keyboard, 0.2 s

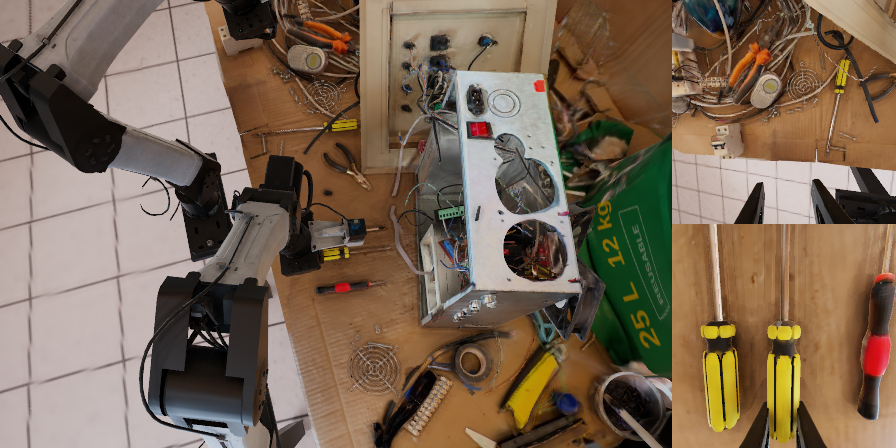R -37 795 239, 30 95 3, 13 -1 -99, 19. L -111 567 554, 23 91 34, 27 27 -92, 35. Camera 817, 0 94 35, 100 0 0

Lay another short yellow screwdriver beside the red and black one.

R> x19 L> x1
